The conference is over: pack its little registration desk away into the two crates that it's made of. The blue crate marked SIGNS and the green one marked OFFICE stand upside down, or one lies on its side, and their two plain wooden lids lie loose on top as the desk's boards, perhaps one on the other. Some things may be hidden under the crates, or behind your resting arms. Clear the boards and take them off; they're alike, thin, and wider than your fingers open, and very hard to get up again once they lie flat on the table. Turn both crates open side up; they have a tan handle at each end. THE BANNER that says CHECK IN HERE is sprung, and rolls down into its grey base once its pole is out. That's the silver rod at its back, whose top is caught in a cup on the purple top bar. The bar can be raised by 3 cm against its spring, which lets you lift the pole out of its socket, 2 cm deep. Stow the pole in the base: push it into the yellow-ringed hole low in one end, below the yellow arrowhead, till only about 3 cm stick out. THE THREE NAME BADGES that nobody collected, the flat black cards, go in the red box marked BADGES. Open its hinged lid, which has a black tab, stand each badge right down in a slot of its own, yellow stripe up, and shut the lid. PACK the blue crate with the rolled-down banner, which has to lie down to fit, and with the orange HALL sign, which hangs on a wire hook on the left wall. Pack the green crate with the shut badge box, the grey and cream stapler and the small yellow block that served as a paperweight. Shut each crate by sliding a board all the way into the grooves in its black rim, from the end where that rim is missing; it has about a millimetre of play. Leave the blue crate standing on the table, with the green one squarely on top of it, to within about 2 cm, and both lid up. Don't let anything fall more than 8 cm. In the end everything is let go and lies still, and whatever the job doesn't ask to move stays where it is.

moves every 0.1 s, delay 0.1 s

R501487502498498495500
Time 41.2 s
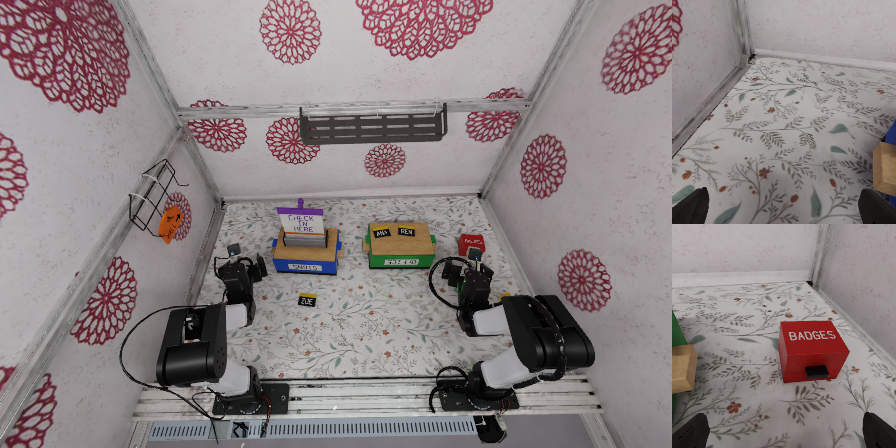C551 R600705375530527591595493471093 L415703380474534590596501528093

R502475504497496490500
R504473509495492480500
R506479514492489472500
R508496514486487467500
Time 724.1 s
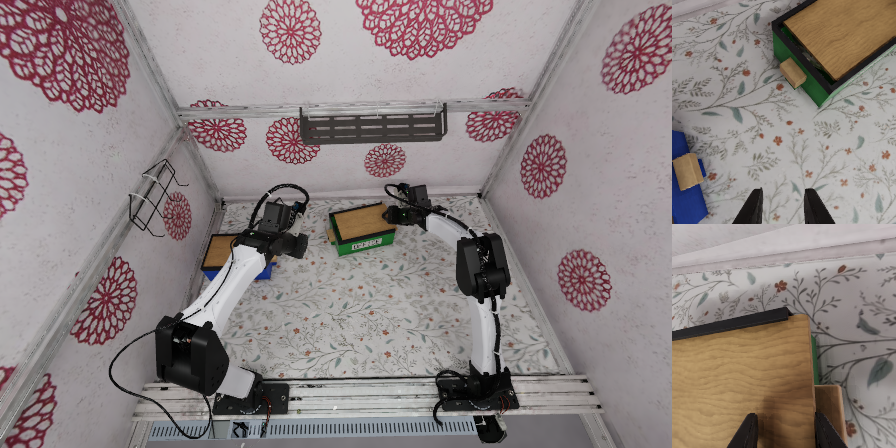C551 R541706427459569559591536521035 L467678377527578556592497460028

R505501502505500477500
R506502501505500477500
R507503501503500482500
R507504501501500488500
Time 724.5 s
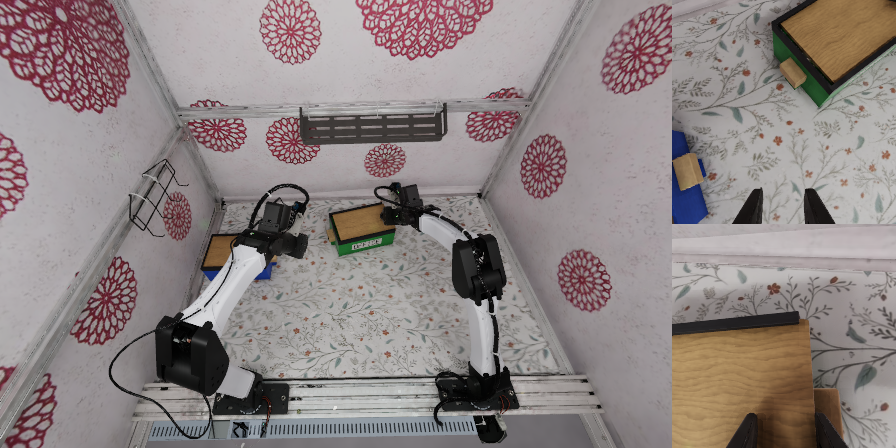C551 R540705427471572563595518523035 L467678377527578556592497460028

R508505501499500492500
R508505500498500494500
R508506500498501495500
R507505500498501496500
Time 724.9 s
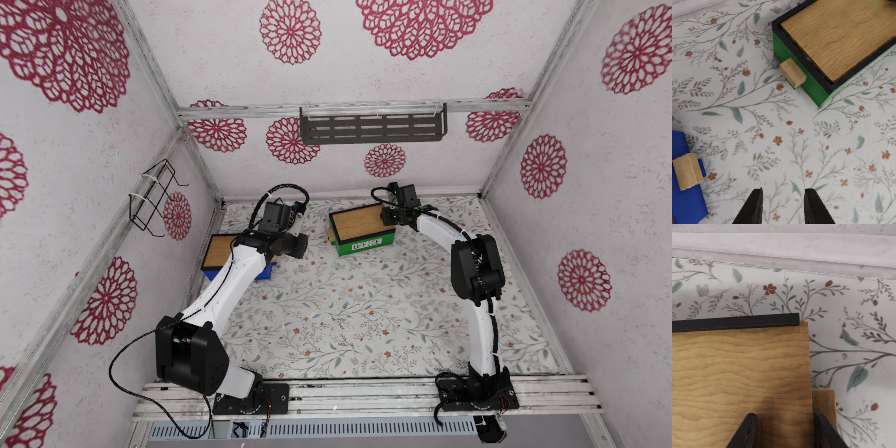C551 R540705427473572564596515524035 L467678377527578556592497460028

R503505499498501496500
R499506498498500496500
R496506498498500496500
R492506497498500497500
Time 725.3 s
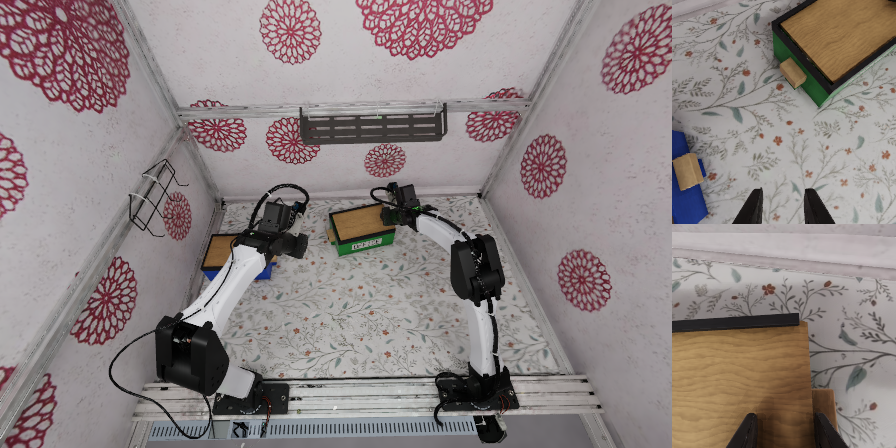C551 R540705427474572564596513523035 L467678377527578556592497460028

R490506496498500497500
R489506496497500498500
R488506496497500499500
R488506496497500499500
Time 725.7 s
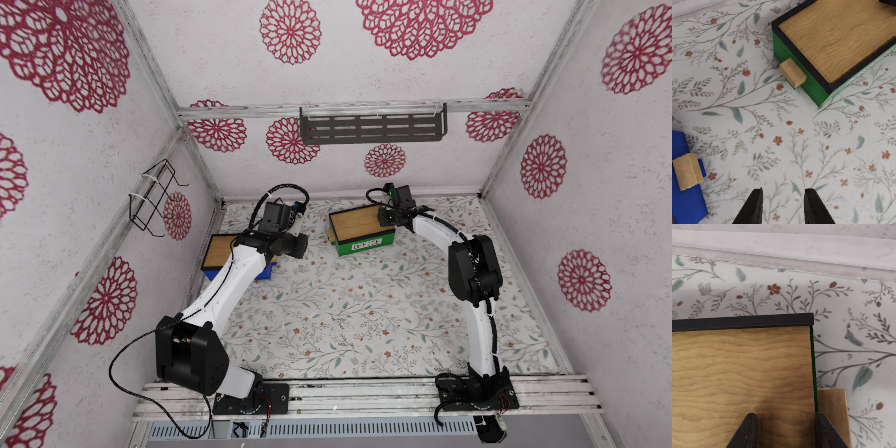C551 R538705426477572565597511523035 L467678377527578556592497460028

R489507497
R490506497
R490506498497499501500
R491506498497499501500
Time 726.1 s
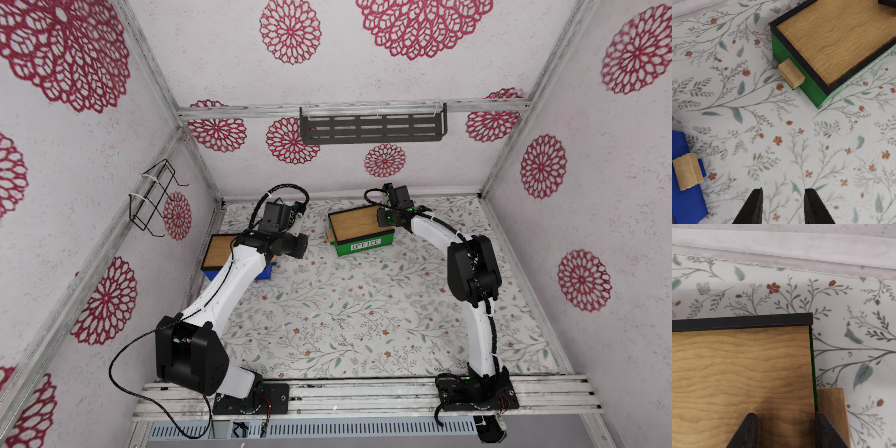C551 R537705426478573565597510522035 L467678377527578556592497460028

R491506498497498501500
R491506498497498501500
R493497499497498501500
R495487499497498501500
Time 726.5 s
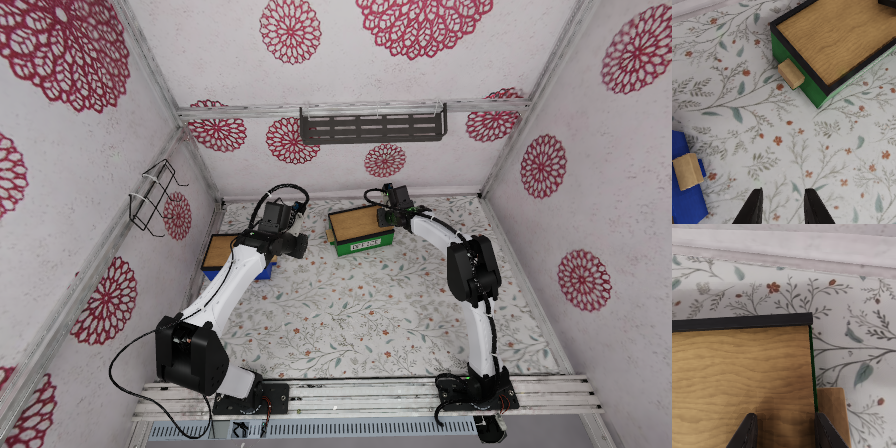C551 R537705425478573565597510521035 L467678377527578556592497460028

R497479499498498501500
R499475499
R502485498497499500500
R503492498497499499500
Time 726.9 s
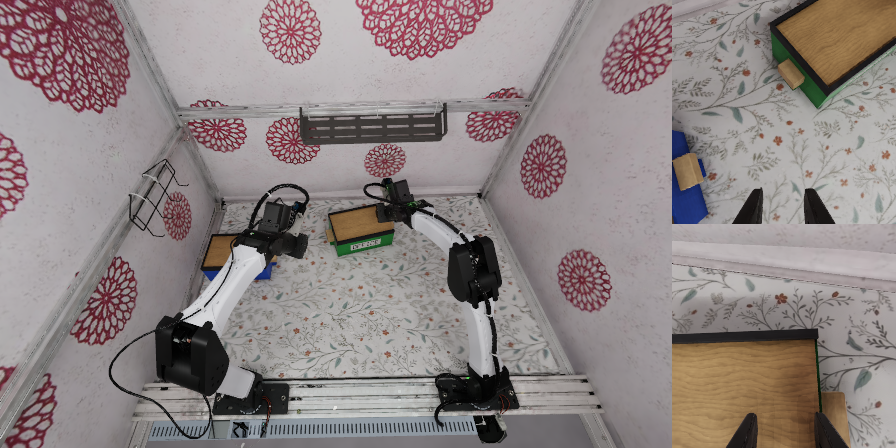C551 R535697426476572565597511523035 L467678377527578556592497460028

R504500498497500499500
R504504498497500499500
R504503499
R504502499
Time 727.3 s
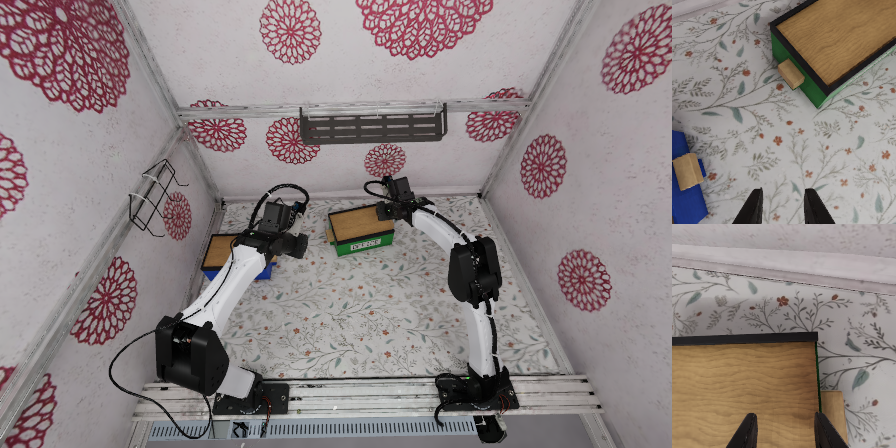C551 R535697426476573565597511523035 L467678377527578556592497460028

R504502499
R504502499
R504502499
R504502499
R503502500
R502501501
R501499502
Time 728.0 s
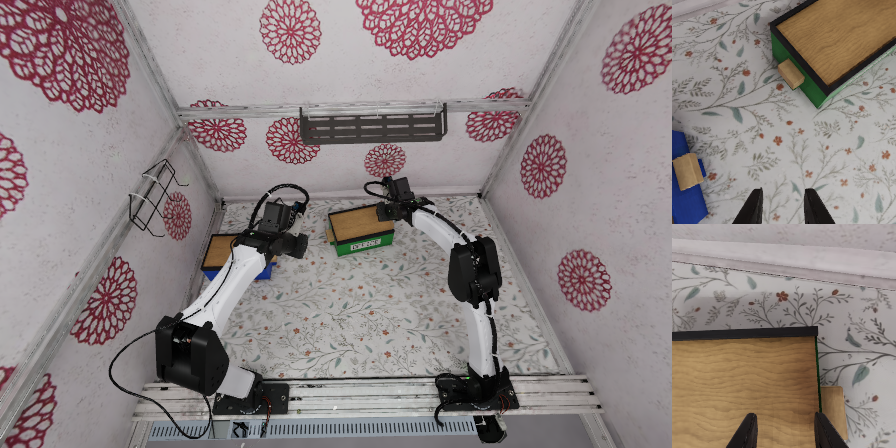C551 R536697425477574563597511523035 L467678377527578556592497460028

R501500502
R501500502
R501500502
R501500502
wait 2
R501500502
hold
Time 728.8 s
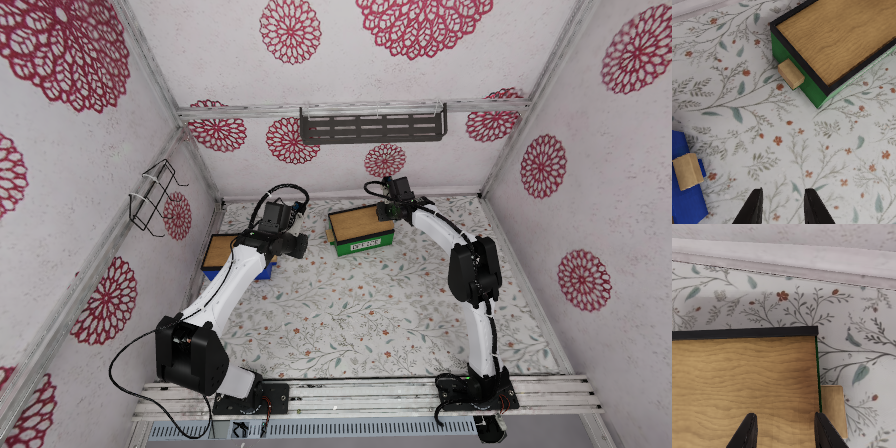C551 R536697425476574563597511523035 L467678377527578556592497460028

hold
R501502501
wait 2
R508493481 L482499488500493500500
R515484460 L464498475499485500500
R521480451497499505500 L448496465499478500500
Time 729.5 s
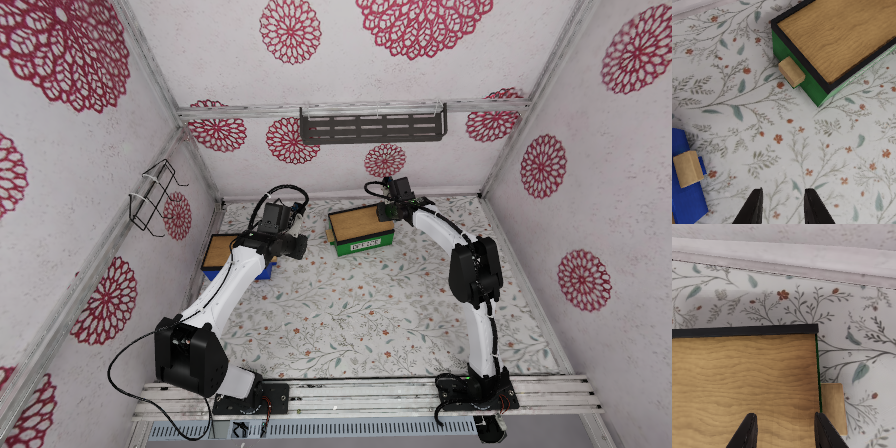C551 R537697419477576561597511523035 L464679374525579557593497464028

R521473458498499511500 L441492463499474500500
R520483477494499521505 L441495462497474501500
R520501486487499528505 L442501461495473501500
R516513492481498534505 L442505460493474501500
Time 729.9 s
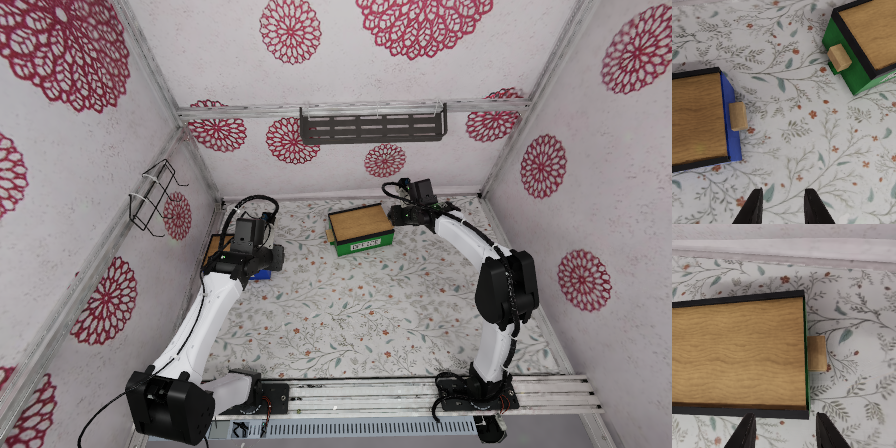C551 R547685411463571560593530522040 L443673361507577563600497492028

R512517490478496537500 L442506458493474500500
R507519488477495540500 L442504458493474500500
R505521488476494541500 L444504457494474500500
R505520488475493542500 L445504457494475500500
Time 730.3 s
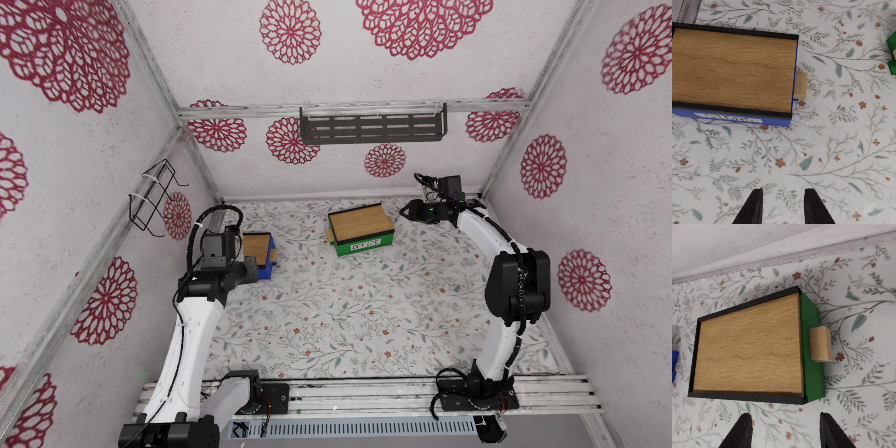C551 R554685410441563551578560516042 L426672351492578562598497517028

R506517489476493543500 L446505456493476500500
R505516492477494542500 L447504457493477500500
R504513495479494541500 L449504458493478500500
R501521503483494535505 L469503472494487500500
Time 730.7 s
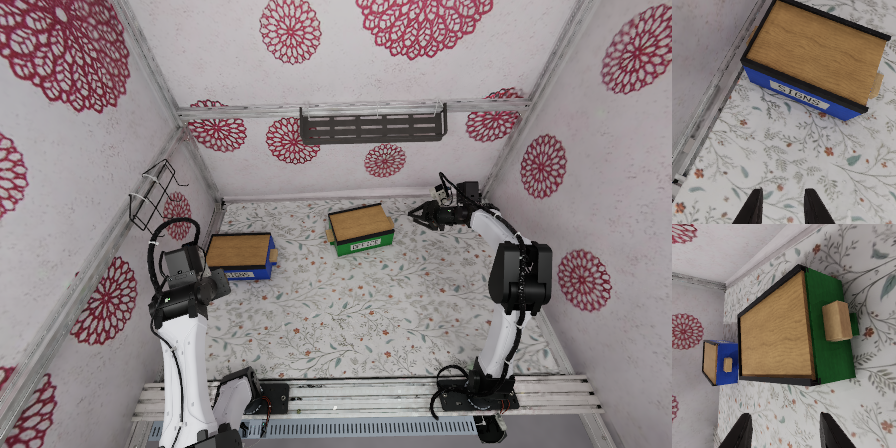C551 R559688409417541538545589501043 L405672335471581551587499550028

R499530509485494530505 L488502486496496499500
R495544519489495522500 L501500498498502499500
R493551528492496515500 L502499501
R491556536496497510500 L501498501
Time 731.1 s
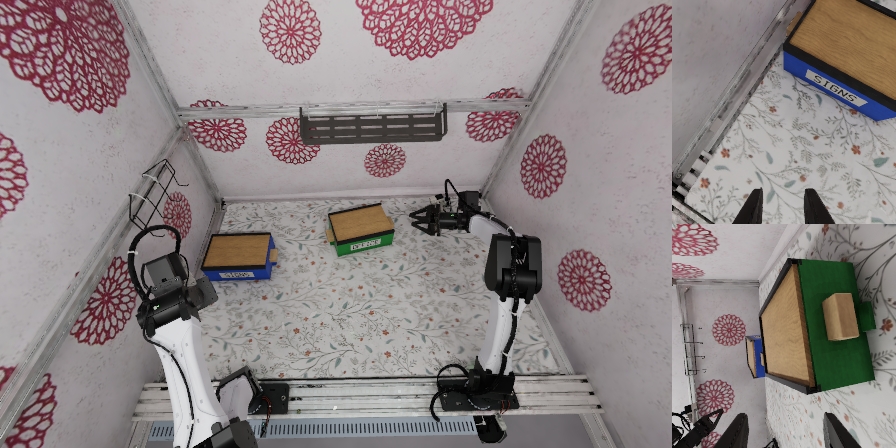C551 R560699414410529533528596492046 L403673333471582549585500552028

R491559540498498506500 L501498501
R490544525498498504500 L501498502
R490529510498498503500 L501498502
R492514499498498503500 L501498501
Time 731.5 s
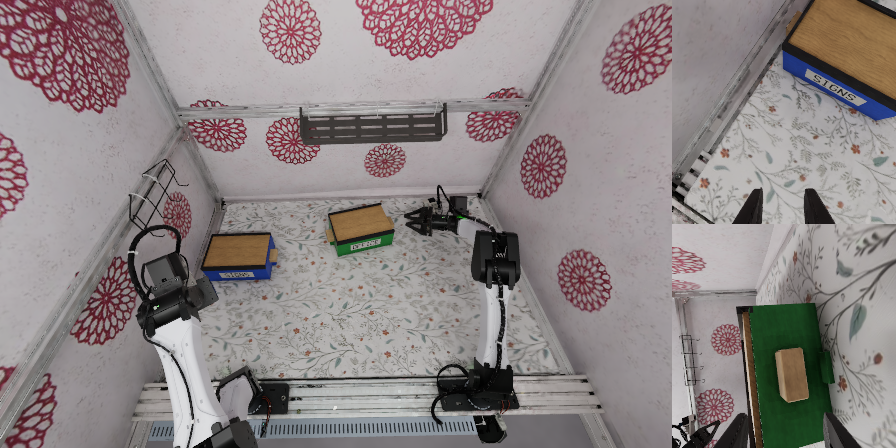C551 R559711425409526533524597492046 L403673333471582549586500552028

R494509498499498502500 L501498501
R495511497498498502500 L501498501
R495512496497498502500 L501498502
R495512496497498502500 L501498501
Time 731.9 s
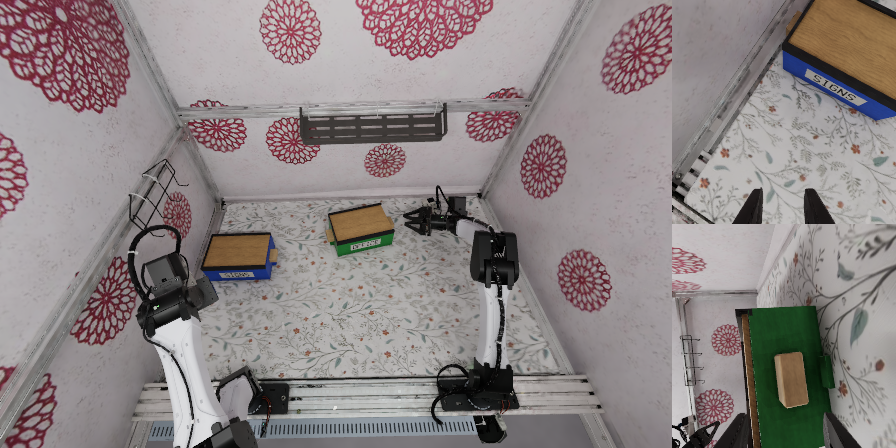C551 R559711425409525533524597493046 L403673333471582549586500552028

R495512496497498502500 L501498501
R495512496497498502500 L500498501
R495512496497498502500 L501498501
R495512496497498502500 L501498502
R496512496497499501500 L501498502
R497511497497499501500 L500498501
R498508498 L500498501
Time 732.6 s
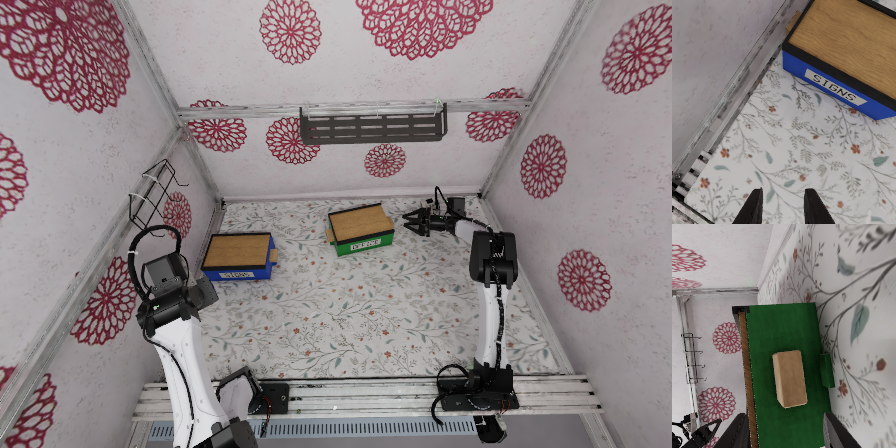C551 R558711425408524532523597493046 L403673333471582549586500552028

R499508498 L501498501
R499508498 L501498502
R499508498 L500498501
R499508498 L500498501
R499508498 L500498501
R499508498 L500498501
R499508498 L501498501
R499508498 L500498501
R499505499 L500498501
R499503499 L500497502
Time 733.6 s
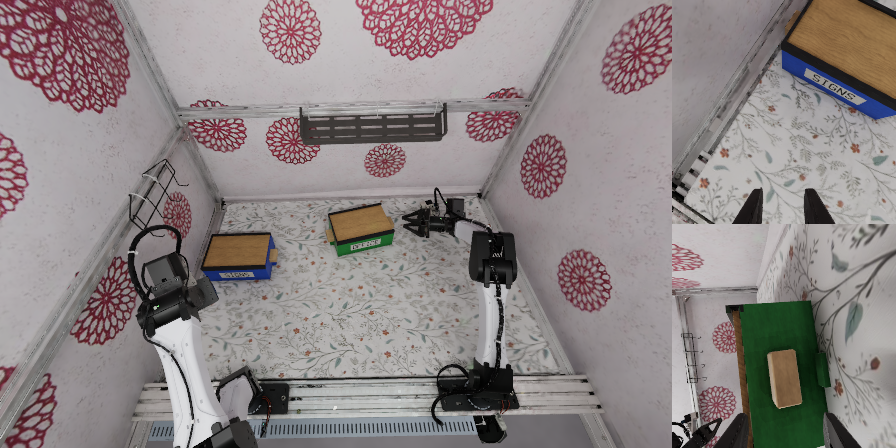C551 R558713424408524531523597491046 L404673333471582549586500551028

L500497501
L500497501
L500497502
R492503502 L500497502
R474508508 L500497502
R457511512 L500497502
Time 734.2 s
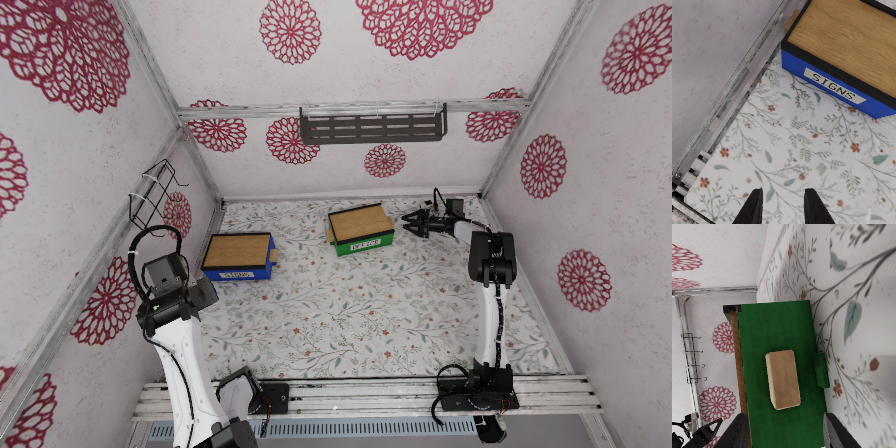C551 R555714425408524530522597491046 L404673333471582549586500551028

R456511513 L500497502
R473504513501503499500 L500497502
R495496514503505499500 L499497502
R505494513504506499500
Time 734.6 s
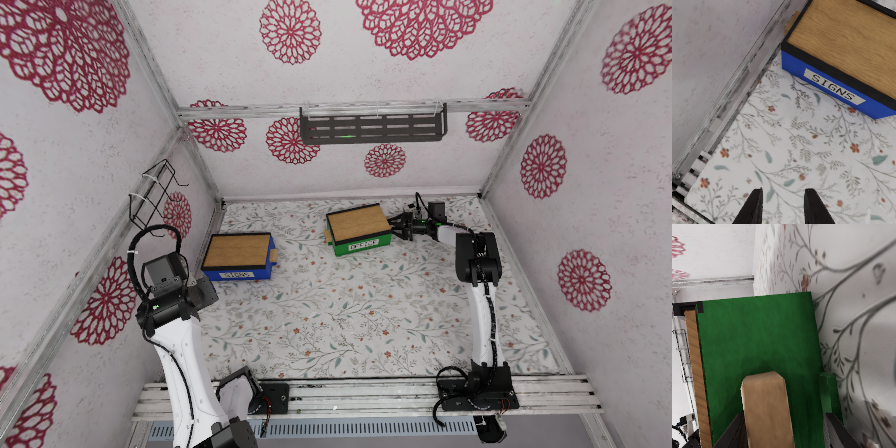C551 R543718425407523527521597489046 L404672333471582549586500551028

R507496510503505498500
R507498508502504498500
R506499507501504498500
R506499507501504498500
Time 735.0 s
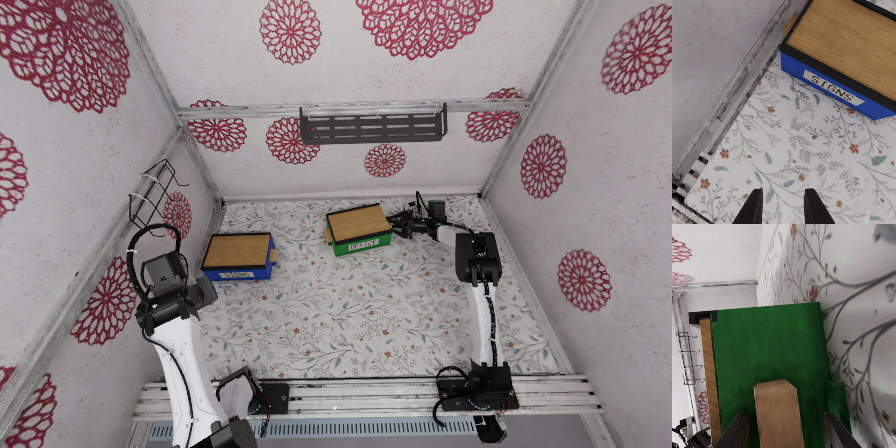C551 R543717426407523528521597491046 L404672333472582549586499551028

R506499507501504498500
R507499507501504498500
R507499507502504498500
R506499506502504498500
R506499506502504498500
R506500506501504498500
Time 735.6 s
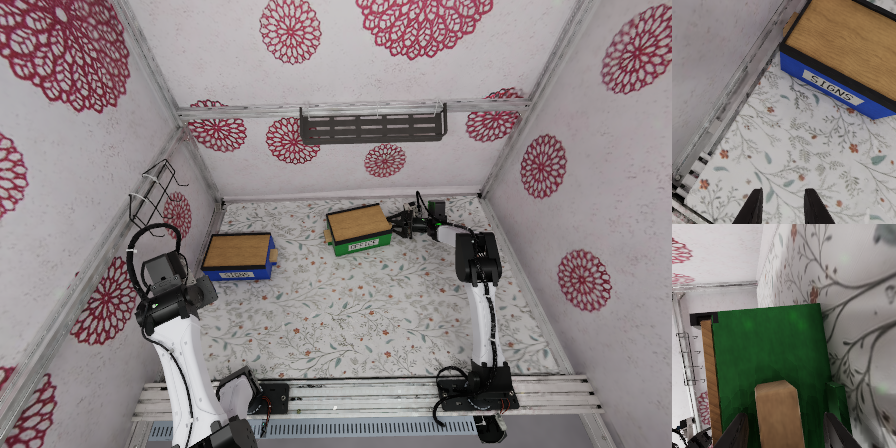C551 R543717426407522529521597491046 L404672333472582549586499551028

R506500505501503498500
R506500505501503498500
R506500505501503498500
R506500505501503498500
R506500505501503498500
R506500505501503498500
R506500505501503498500
R504500504501502498500
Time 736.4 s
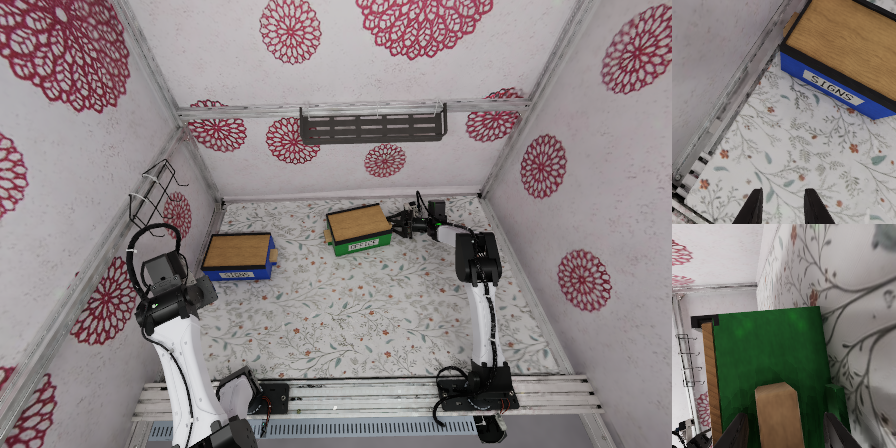C551 R543717427407523530521597491046 L404672333472582549586499551028

R503499503
R502498502
R502497503
R502497503
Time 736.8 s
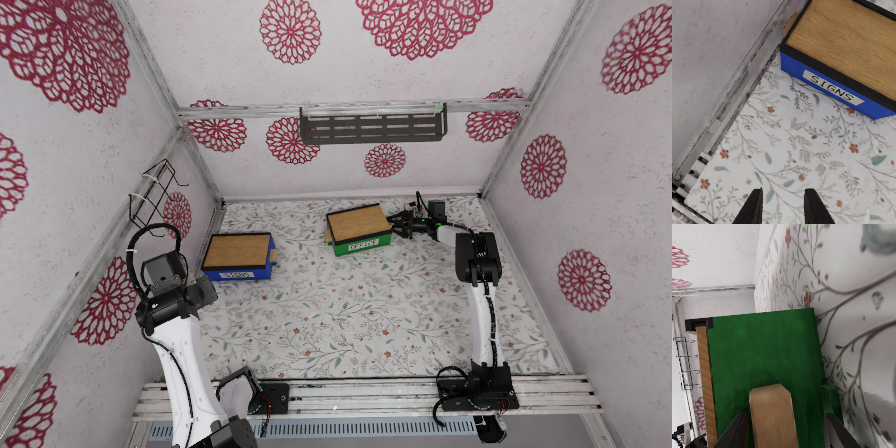C551 R543718427408524530522597490046 L404672333472582549586499551028

R502496503
R502497502
R502496502
R502497502
R502496503
R502497503
R502497503
R502497502
R502496502
R502497502
R502496502
R502497503
R502497502
R502496502
R502497502
R502497502
R502496503
R502496502
R502496503
R502496502
R502496503
R502496502
R502496502
R502496502
R502496503
R502497502
R502497502
R502496502
R502496502
R502497502
R502496502
R502496502
R502496502
R502496502
R502496502
R502496502
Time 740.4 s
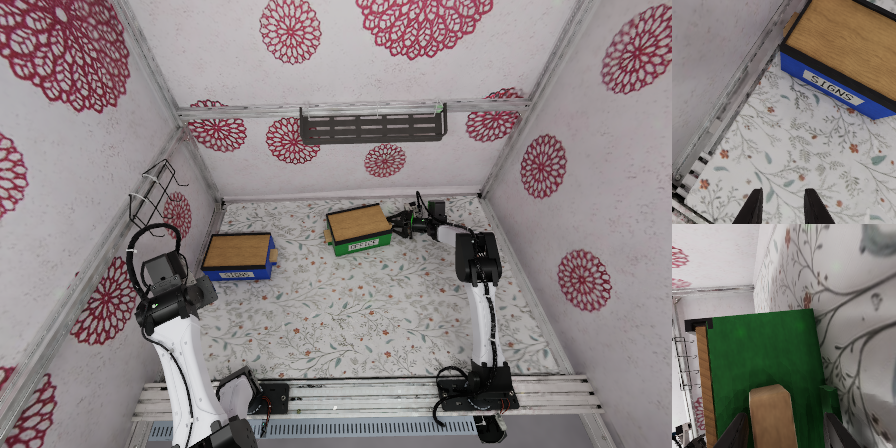C551 R543718427408524530522597490046 L404672333472582549586499551028

R499493503503501502495
R496489503504501504495
R493486503505500506491
R491487500504500507494
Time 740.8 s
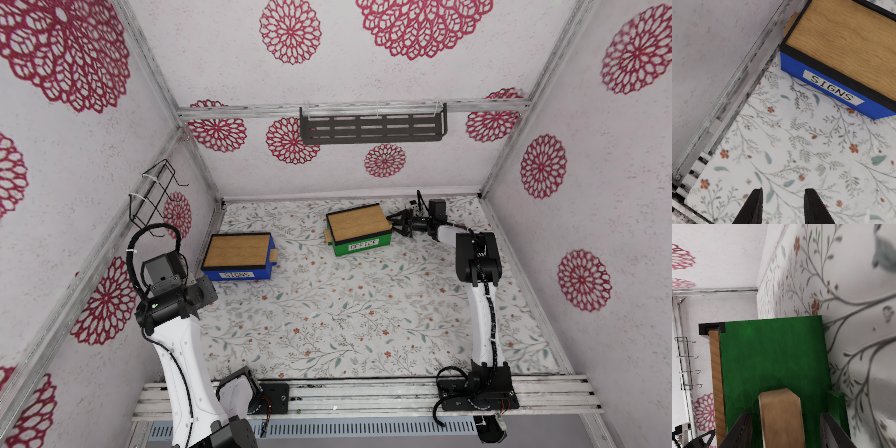C551 R543715429408521533520598495038 L404672333472582549586499551028

R490487499504499507491
R489487497504499508493
R489487497504498506500
R489488497504497505500
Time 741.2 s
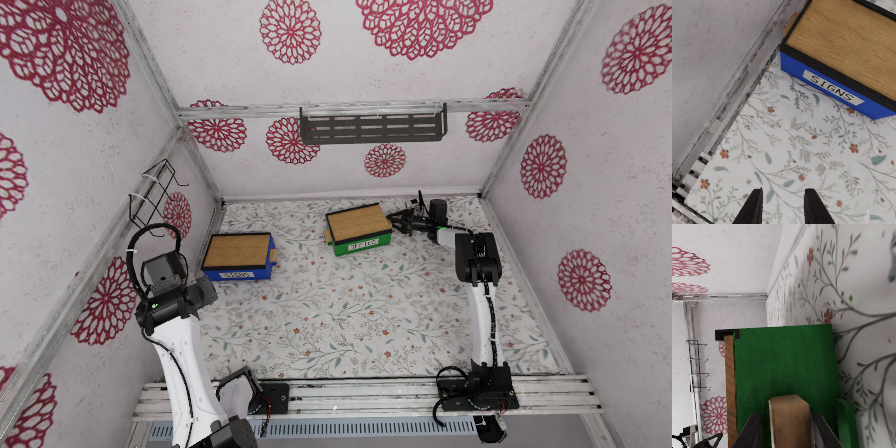C551 R543714430408516535516599495030 L404672333472582549586499551028

R489489496504496504500
R489491496503496503500
R489492495503496502470
R489492495503496502471
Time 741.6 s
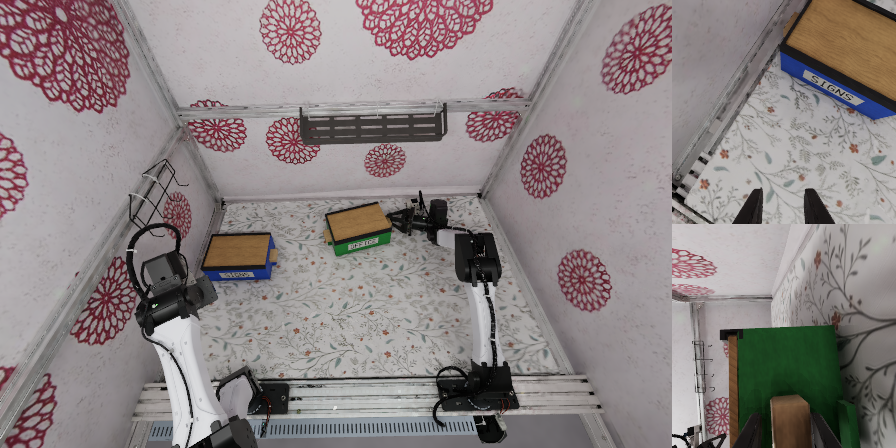C551 R543713430408515536515599496023 L404672333472582549586499551028

R489492495503496502479
R490492495503496502479
R490492495503496502479
R490485495503496503490
R491478494503496504490
R492470494503496505490
R493463494503496506490
R494455494503495507490
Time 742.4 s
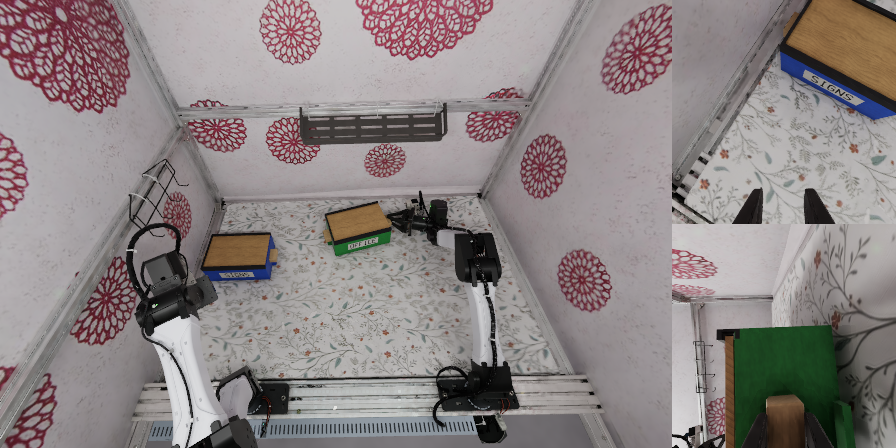C551 R543713430408515536514599494023 L404672333472582549586499551028

R495446494504495507490
R496438494506495508490
R498430494507495508490
R498422494508495508490
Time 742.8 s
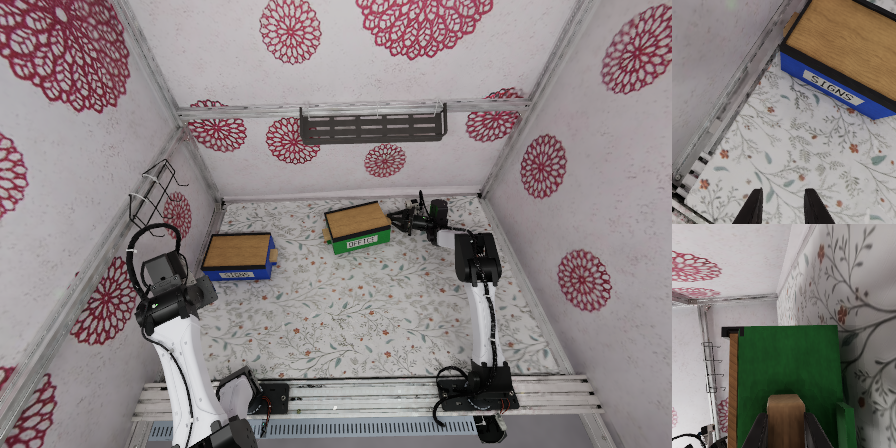C551 R543711430407512535509599490022 L404672333472582549586499551028

R497427494509495507490
R499422493510495507490
R498427492511495506490
R499420492511495507490
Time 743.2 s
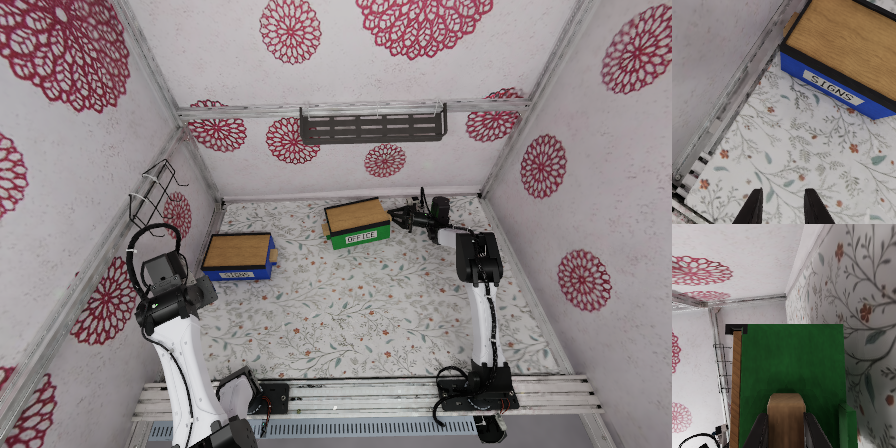C551 R543706430407510536506599488022 L404672333472582549586499551028

R498424491512494506490
R498429490512494505490
R498424489513494506490
R498428489512494505490
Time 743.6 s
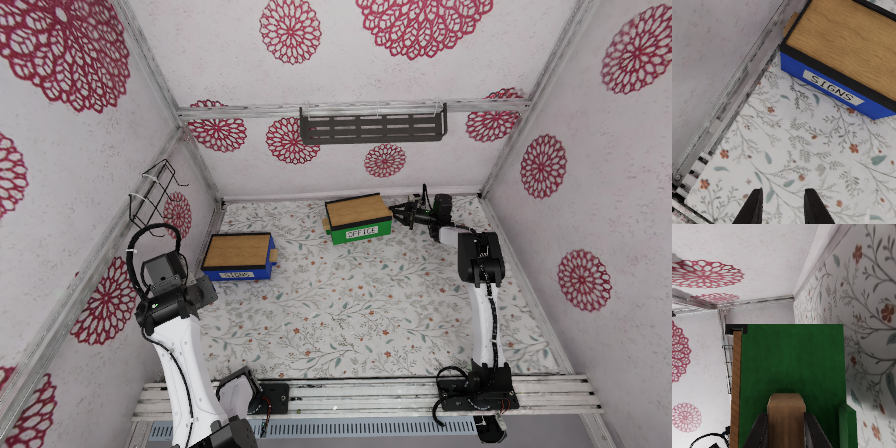C551 R544702431407508536503599487022 L404672333472582549586499551028

R497430489513494505490
R497434489513494504490
R497437489513494503490
R497439489513494503490
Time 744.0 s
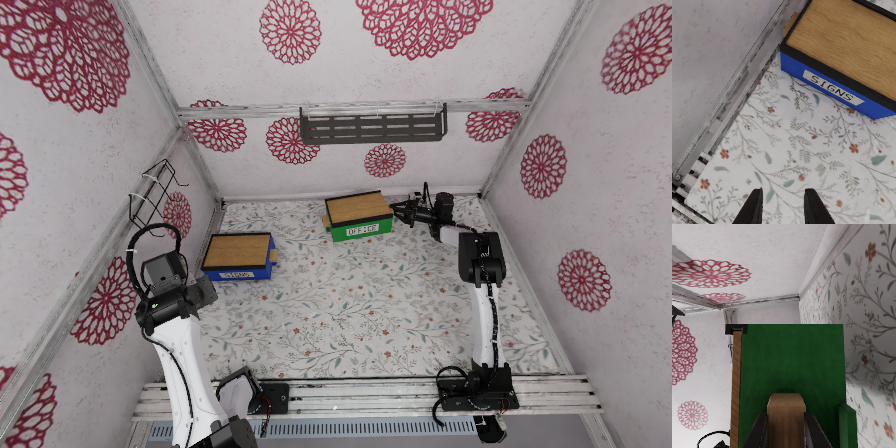C551 R544699431407506536502599487022 L404672333472582549586499551028

R497440490513494503490
R497440490513495503490
R497440490513495503490
R497440491513495502490
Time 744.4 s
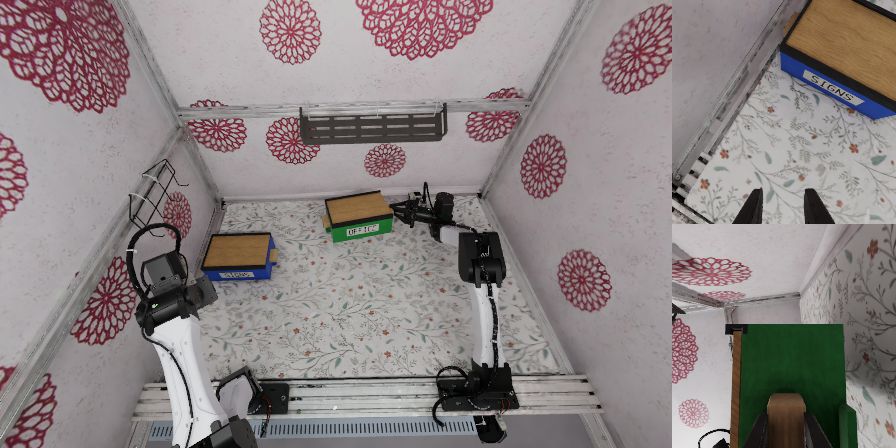C551 R544699430407506535501599487022 L404672333472582549586499551028

R497441491513495502490
R497441491512495502490
R497441491512495502490
R497441491513495502490
R497441491513495502490
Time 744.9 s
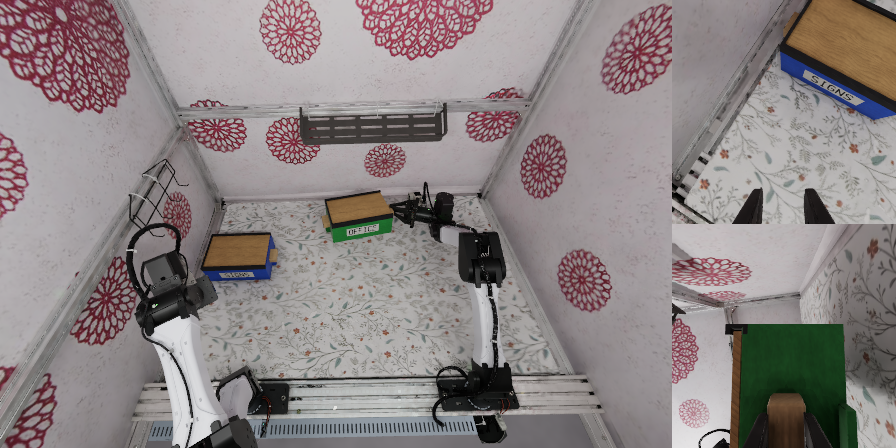C551 R544699430407506535501599487022 L404672333472582549586499551028

R497440491513495502490
R497440491513495502490
R497440491513495502490
R497440491513495502490
R497440491513495502490
R497443491513495502490
R498452493511497502490
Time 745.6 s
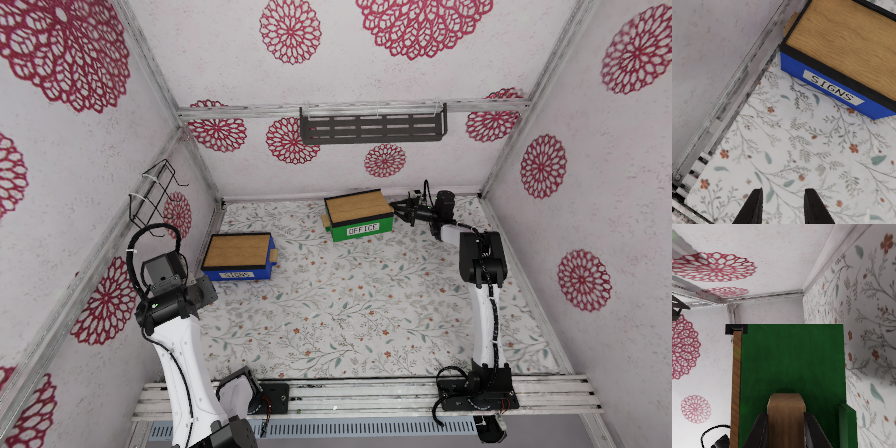C551 R543692429406504533501600491022 L404672333472582549586499551028

R499467496509498501490
R500483500505500501490
R501491503502502501490
R502492505502503501490
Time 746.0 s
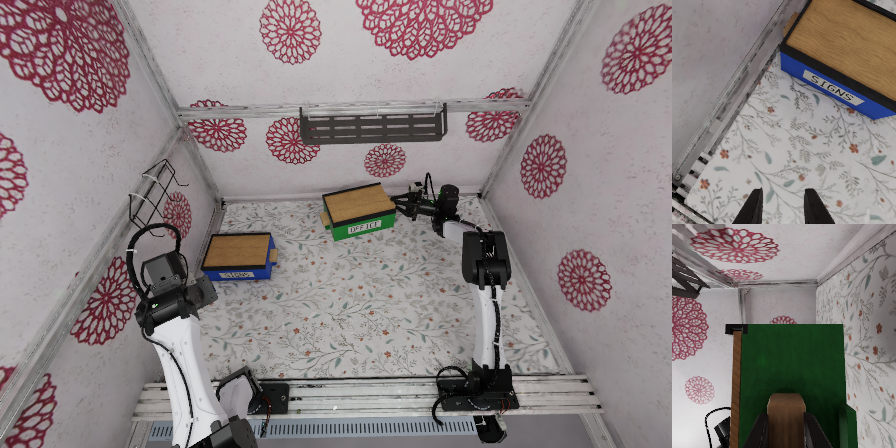C551 R543686427404501528500600497022 L404672333472582549586499551028

R502493506502504501490
R502493506502504500490
R502494506501504500490
R502494506501504500490
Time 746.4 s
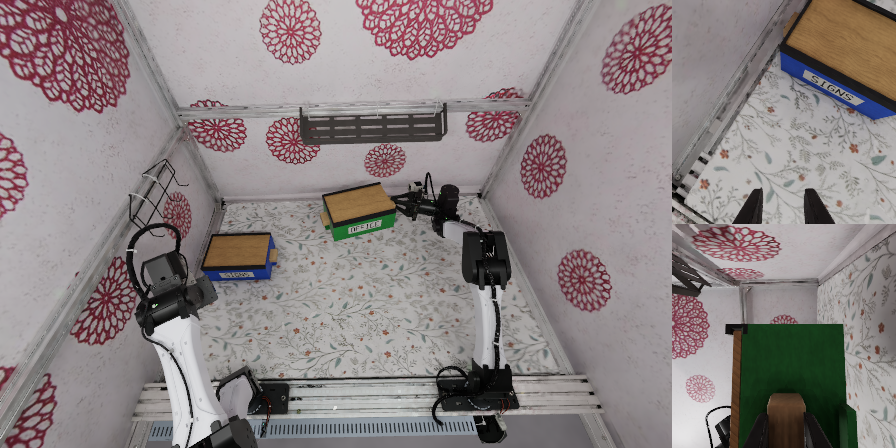C551 R543685427404501528500600497022 L404672333472582549586499551028

R502494506501504500490
R487492507501504500490
R472489509501505501490
R476489509502506501490
R465486510502506501490
R460486510502507501490
R457484512502508501490
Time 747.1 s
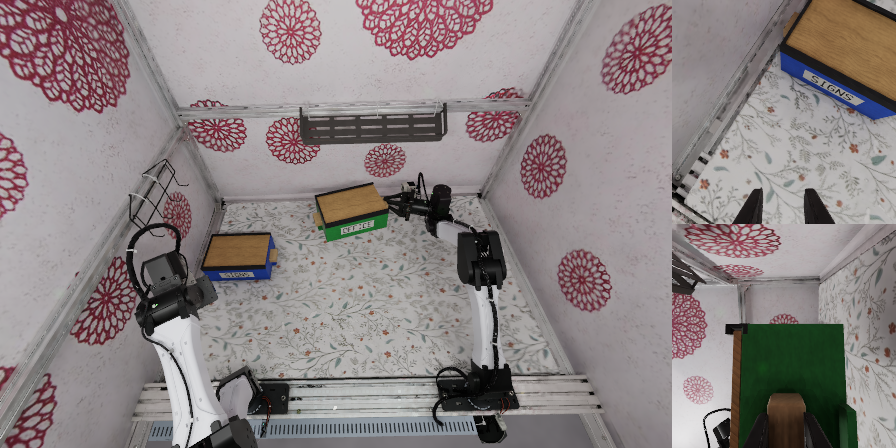C551 R533685426404501528500600497022 L404672333472582549586499551028

R455484513502509501490
R454484512502510501490
R455486512502510501490
R456487511501511501490
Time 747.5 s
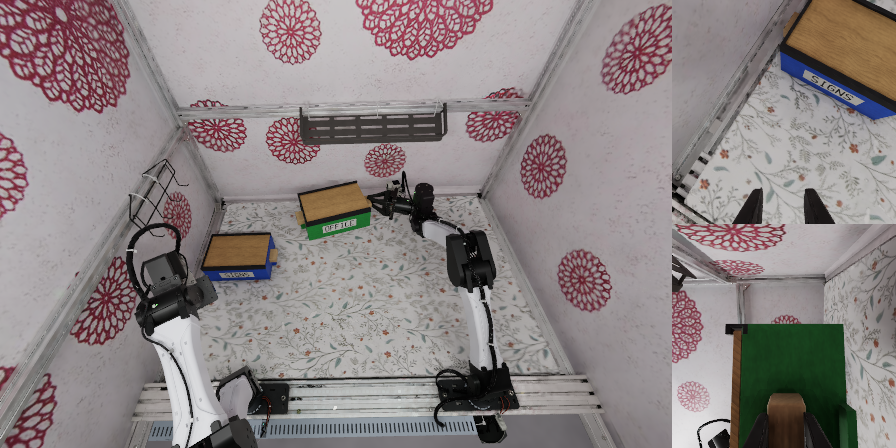C551 R516682426404501529500600496022 L404672333472582549586499551028

R457487510502511501490
R457488509503511501490
R457488507503511501490
R457488506504510502490
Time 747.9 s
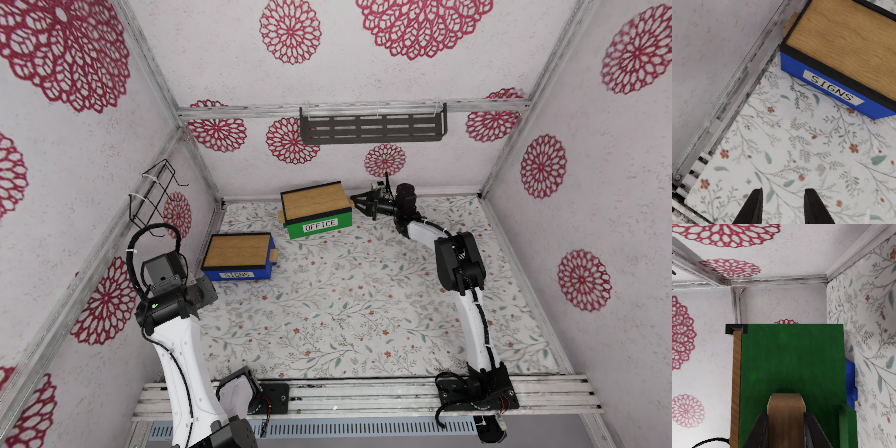C551 R503681425405503532501600494022 L404672333472582549586499551028

R457489504505510502490
R457489503505510502490
R457492502505510502490
R457494501505510503490
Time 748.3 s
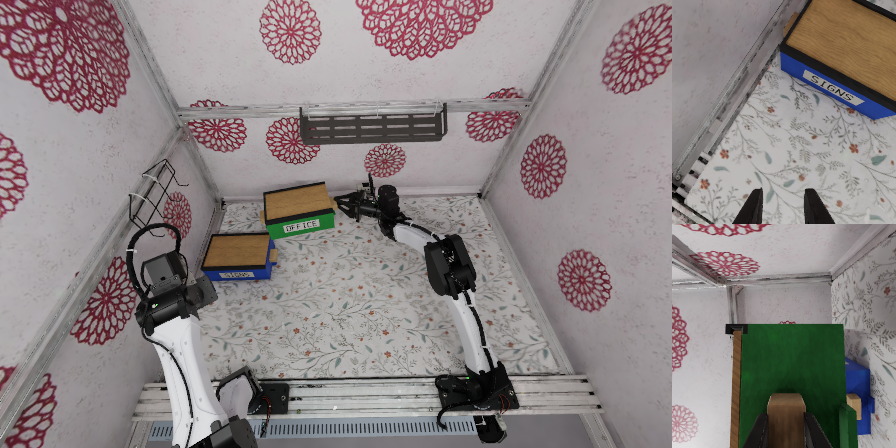C551 R489679422406504535502600494022 L404672333472582549586499551028

R458495500505510503490
R458497498505510503490
R459497497505510503490
R459495495506510504490
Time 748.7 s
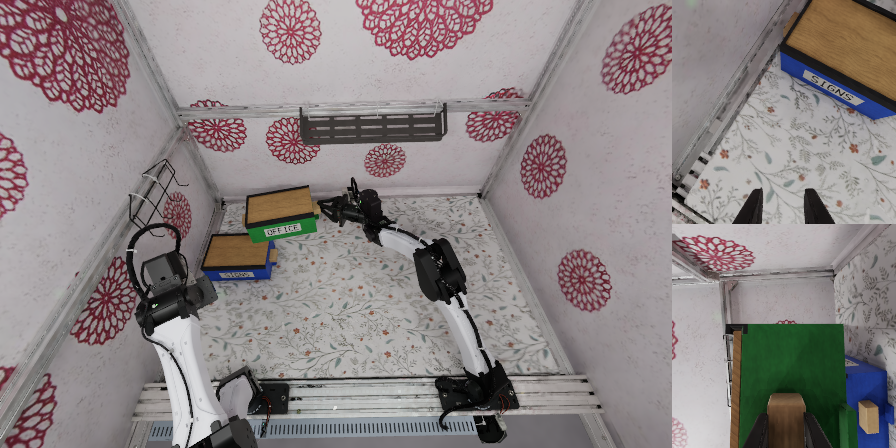C551 R475680417408506538504600492022 L404672333472582549586499551028

R459492494507510505490
R460489492508510505490
R461486491508509506490
R462484489509509506490
